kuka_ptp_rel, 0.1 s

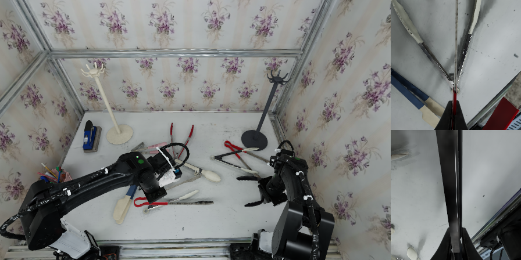R joints -20 77 51 -70 -4 48, 176 -352 92, -5 10 -99, -93 -38 1, 11. L joints -51 91 72 -65 -1 8, 191 71 126, 9 -7 -99, -86 -51 -4, 3. Camera -136 -58 891, 65 -2 -76, -2 -100 2

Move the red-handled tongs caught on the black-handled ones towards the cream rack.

R: PTP_REL {A1 -0.40, A2 -3.15, A3 -2.86, A4 -0.25, A5 0.06, A6 0.05}
R: GRIP(0.0)
L: PTP_REL {A1 1.31, A2 -2.36, A3 -2.07, A4 -0.43, A5 -0.45, A6 -1.54}
L: GRIP(0.0)
